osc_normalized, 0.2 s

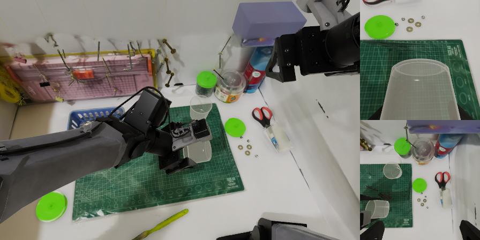R 280 -280 310, 48 -2 -88, 0 -100 2, 92. L 236 -105 63, -5 -74 -67, -100 2 5, 68. Camera 50 -14 558, 50 -14 -85, -16 -98 6

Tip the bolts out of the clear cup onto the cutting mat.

[0.000, 0.000, 0.000, 0.000, 0.000, 0.000, -1.00, -0.012, 0.171, 0.006, 0.222, -0.021, 0.007, -0.37]
